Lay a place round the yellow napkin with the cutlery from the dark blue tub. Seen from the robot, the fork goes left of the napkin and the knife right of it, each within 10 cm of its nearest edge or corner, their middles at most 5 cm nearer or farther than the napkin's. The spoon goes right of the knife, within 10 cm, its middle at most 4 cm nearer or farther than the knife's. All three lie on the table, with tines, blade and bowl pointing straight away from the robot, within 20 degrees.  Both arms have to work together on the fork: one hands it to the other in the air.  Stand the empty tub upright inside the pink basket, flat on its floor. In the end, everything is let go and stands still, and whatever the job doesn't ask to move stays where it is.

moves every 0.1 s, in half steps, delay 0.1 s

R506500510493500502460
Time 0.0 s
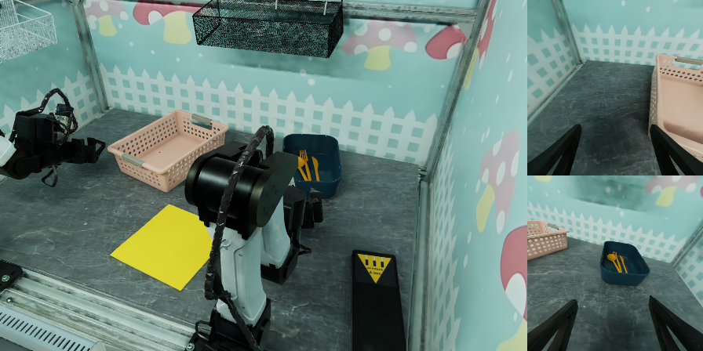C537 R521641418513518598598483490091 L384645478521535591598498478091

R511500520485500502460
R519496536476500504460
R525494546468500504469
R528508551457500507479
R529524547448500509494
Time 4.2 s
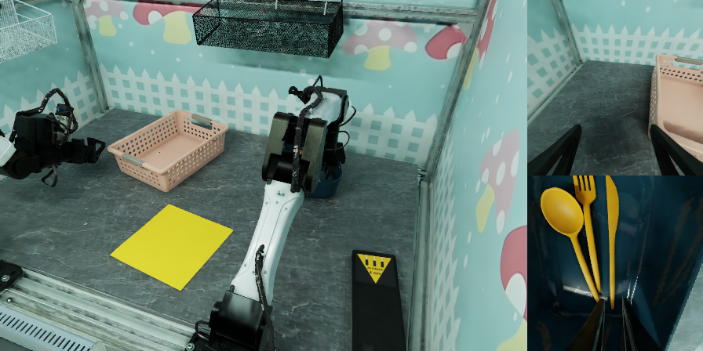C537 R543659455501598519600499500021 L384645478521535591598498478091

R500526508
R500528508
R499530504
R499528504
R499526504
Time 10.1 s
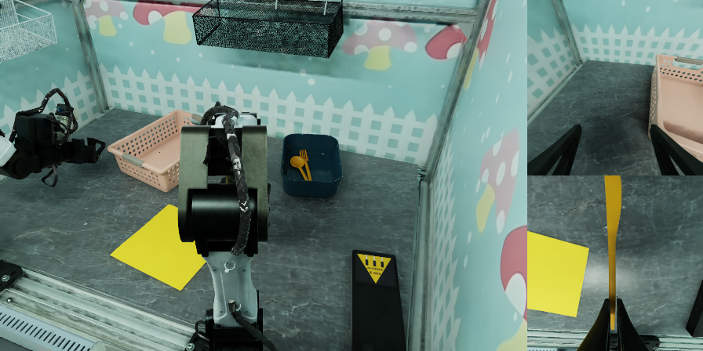C537 R493646394503599515598500478007 L384645478521535591598498478091

R475508460507518498494
R465522447505518497494
R477510463507516498494
R484518475509518496494
R486528482511518497494
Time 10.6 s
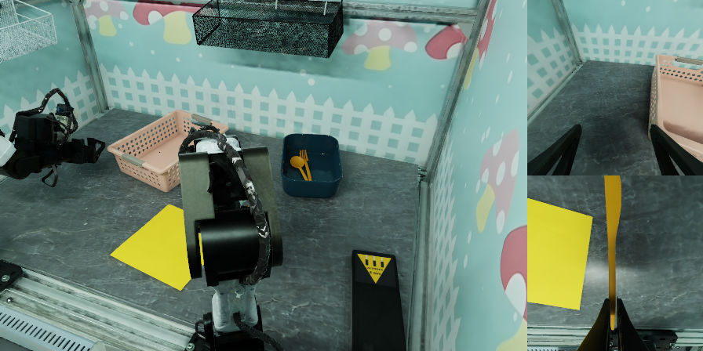C537 R487652385504599514596500473007 L384645478521535591598498478091

R483540477509514496494
R486530484509514498494
R493522502513514499494
R499516512513512499494
R502516515513510497494
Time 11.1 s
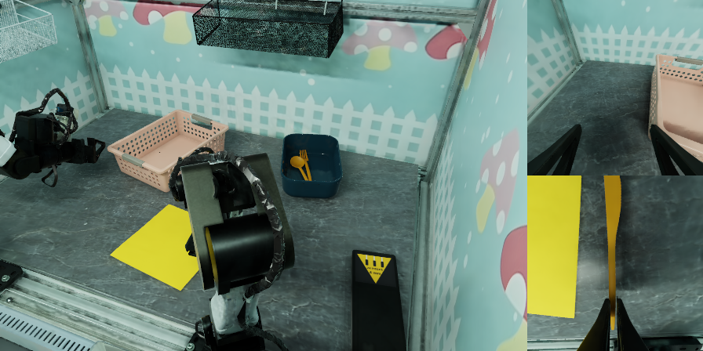C537 R483662379505599513595500469007 L384645478521535591598498478091

R503512513511508497494
R503510513509506496494
R505508512507506498494
R505508512505504497494
R504508509505504497494
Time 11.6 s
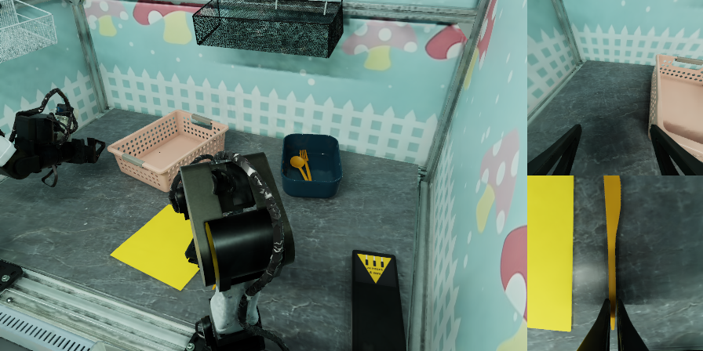C537 R483666379505599515595500468007 L384645478521535591598498478091

R504508507505504497494
R505504503503504497494
R506502500
R505500497
R505498495
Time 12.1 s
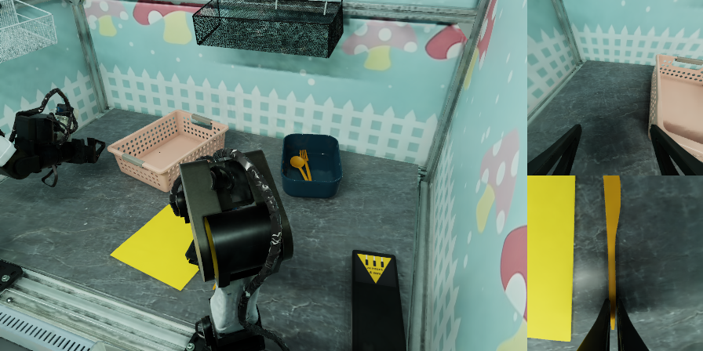C537 R483667381505598518595501468007 L384645478521535591598498478091

R505498495499504498521
R505498495499504498521
R505498495499504498516
R508498494
R508498494
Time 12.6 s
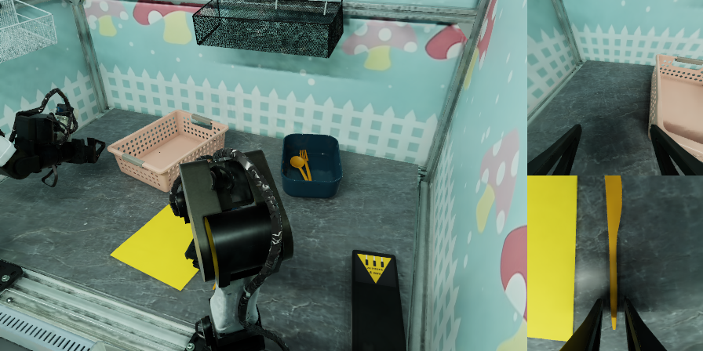C537 R482667381505598518594502467026 L384645478521535591598498478091

R508498494
R508498494
R505498495
R504498499
hold
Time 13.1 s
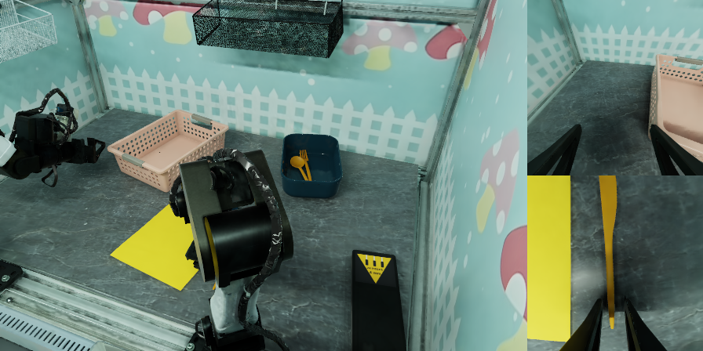C537 R483667380506598517594500466027 L384645478521535591598498478091

hold
R505468505501498498500
R507438512502496499500
R516426542506492500490
R525426571512488501490
R532442581510484501494
R521464561508482502500
